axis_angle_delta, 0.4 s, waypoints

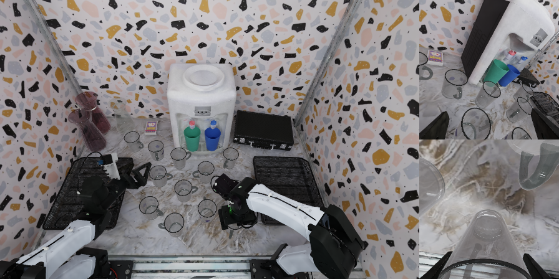R 152 -156 71, 0 0 -100, 18 -98 0, 80. L 320 204 188, 89 -45 -9, -34 -78 53, 98. Camera -127 -31 872, 65 -3 -76, -1 -100 4

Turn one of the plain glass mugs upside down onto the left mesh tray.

right position: -0.2 0.1 3.9; rotation: 0.99 -0.06 -0.08 3.9; gripper: 5.3
left position: -6.2 -4.2 5.2; rotation: -0.61 0.11 -0.78 33.6
